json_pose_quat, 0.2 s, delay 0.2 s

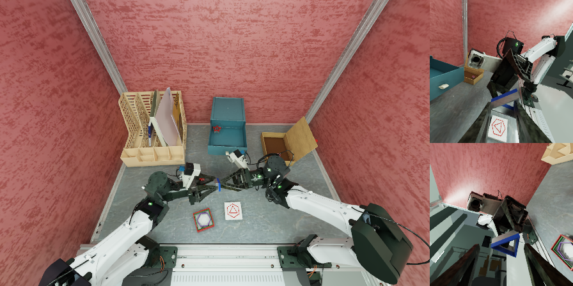R 195 27 269, -19 98 1, 31 7 -95, 70. L 200 60 257, 18 -98 1, -96 -18 23, 40. Camera -47 59 799, 63 -1 -78, 0 -100 1
{"right": {"position": [0.195, 0.027, 0.269], "rotation": [0.708, -0.682, -0.176, -0.046], "gripper": 0.070}, "left": {"position": [0.200, 0.060, 0.257], "rotation": [0.514, 0.590, -0.385, 0.490], "gripper": 0.040}}

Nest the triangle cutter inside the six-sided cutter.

{"right": {"position": [0.196, 0.030, 0.264], "rotation": [0.707, -0.686, -0.167, -0.033], "gripper": 0.071}, "left": {"rotation": [0.514, 0.591, -0.384, 0.489], "gripper": 0.000}}
